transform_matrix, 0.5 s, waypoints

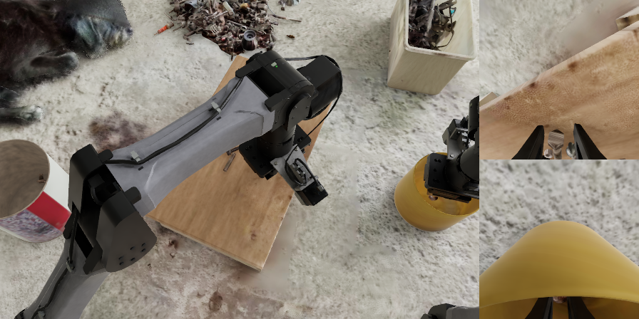R 273 -378 63, 11 -3 -99, -26 -96 0, 16. L 295 -58 130, 5 -6 -100, -58 81 -8, 32. Camera 2 -3 723, 46 1 -89, 0 -100 -1
right matrix: 0.959 -0.263 0.107 0.273 -0.261 -0.965 -0.030 -0.378 0.111 0.001 -0.994 0.063; gripper: 0.016
left matrix: -0.812 -0.582 0.054 0.295 -0.584 0.810 -0.055 -0.058 -0.011 -0.076 -0.997 0.130; gripper: 0.032

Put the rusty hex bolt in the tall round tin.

right matrix: 0.962 -0.261 0.080 0.273 -0.261 -0.965 -0.014 -0.378 0.081 -0.007 -0.997 0.055; gripper: 0.026
left matrix: -0.807 -0.589 0.049 0.295 -0.591 0.805 -0.045 -0.058 -0.013 -0.065 -0.998 0.130; gripper: 0.014
